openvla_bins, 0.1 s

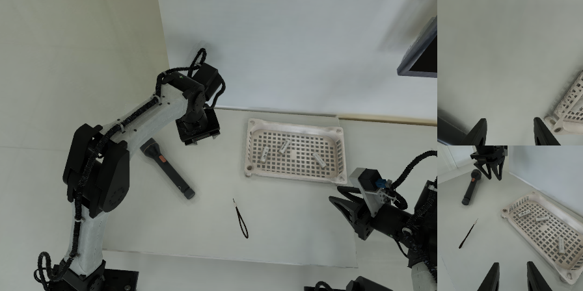R 260 108 714, -64 -33 69, 70 -62 35, 28. L -40 -20 902, 16 41 90, 95 -32 -3, 47. Camera 874, 2 -46 -89

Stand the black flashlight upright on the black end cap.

128 128 128 128 128 128 75 120 129 128 122 125 122 129
